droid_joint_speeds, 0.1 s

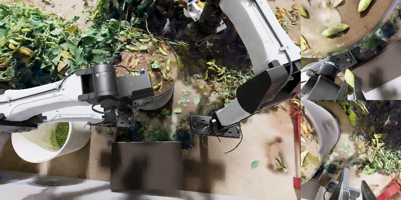R joints 24 96 97 -89 1 -8, 276 -111 402, 4 1 -100, 52 -86 1, 29. L joints -73 53 57 -91 0 -43, 33 117 361, 2 -5 -100, -51 -86 3, 11. Camera -71 5 927, 22 7 -97, 9 -99 -6

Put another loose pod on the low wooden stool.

[0.24, 0.14, 0.14, 0.02, -0.01, -0.03, 0.70, -0.99, 0.06, -0.30, 0.30, -0.01, -0.86, 0.90]
